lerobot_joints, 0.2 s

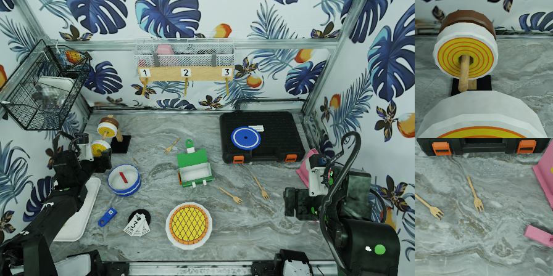R joints -8 44 85 -90 -4 -6, 135 -311 329, 65 0 -76, 0 -100 0, 94. L joints 17 69 33 15 12 4, 381 344 188, 93 -3 -36, -2 -100 2, 77. Camera -127 -58 898, 63 0 -78, -1 -100 0
{"right_j1.pos": -7.7, "right_j2.pos": 43.7, "right_j3.pos": 84.9, "right_j4.pos": -89.9, "right_j5.pos": -4.5, "right_j6.pos": -6.3, "right_grip.pos": 100, "left_j1.pos": 17.3, "left_j2.pos": 68.8, "left_j3.pos": 32.9, "left_j4.pos": 15.2, "left_j5.pos": 12.2, "left_j6.pos": 4.4, "left_grip.pos": 82}

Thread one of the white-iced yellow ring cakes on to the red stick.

{"right_j1.pos": -7.7, "right_j2.pos": 43.7, "right_j3.pos": 84.9, "right_j4.pos": -89.9, "right_j5.pos": -4.5, "right_j6.pos": -6.3, "right_grip.pos": 100, "left_j1.pos": 13.9, "left_j2.pos": 70.7, "left_j3.pos": 43.9, "left_j4.pos": -12.9, "left_j5.pos": 6.9, "left_j6.pos": 5.9, "left_grip.pos": 80}
